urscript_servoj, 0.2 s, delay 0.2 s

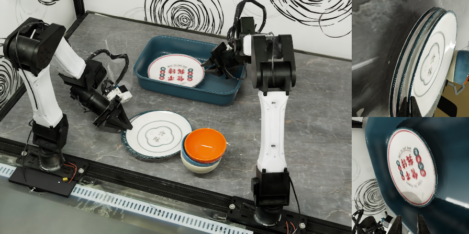R joints 21 123 89 -21 -40 49, 441 -18 103, 18 75 -63, -18 -61 -77, 18. L joints -5 87 24 -20 55 -9, 177 150 36, -2 -81 -58, 1 -58 81, 4. Camera -765 -302 1089, 68 22 -70, 31 -95 0
servoj([0.3616, 2.1438, 1.5485, -0.3711, -0.6916, 0.8597]) # right
rq_move(204) # right
servoj([-0.0940, 1.5182, 0.4150, -0.3526, 0.9583, -0.1539]) # left
rq_move(244) # left

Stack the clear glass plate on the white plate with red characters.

servoj([0.3763, 1.8782, 1.3251, -0.3807, -0.7318, 0.8602]) # right
rq_move(190) # right
servoj([-0.0884, 1.5156, 0.4231, -0.3578, 0.9667, -0.1458]) # left
rq_move(255) # left
